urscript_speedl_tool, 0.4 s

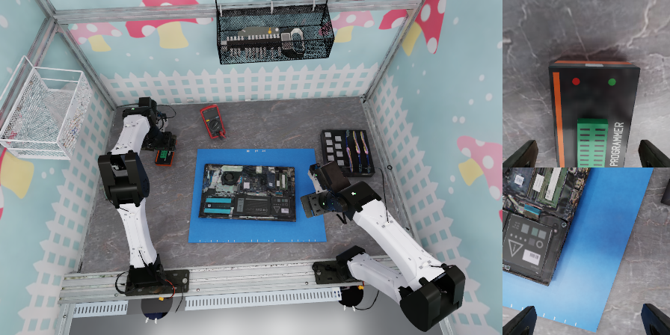R 216 823 310, -11 94 32, 95 0 32, 90. L -347 910 564, 1 99 12, 100 -1 -5, 84. Camera 948, 0 88 47, 100 0 0

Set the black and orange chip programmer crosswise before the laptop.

speedl(in_tool([0.000, 0.001, 0.000, -0.01, 0.00, 0.00]), a=5) # right
rq_move(9) # right
speedl(in_tool([-0.005, 0.000, 0.027, 0.00, 0.00, 0.00]), a=5) # left
rq_move(26) # left
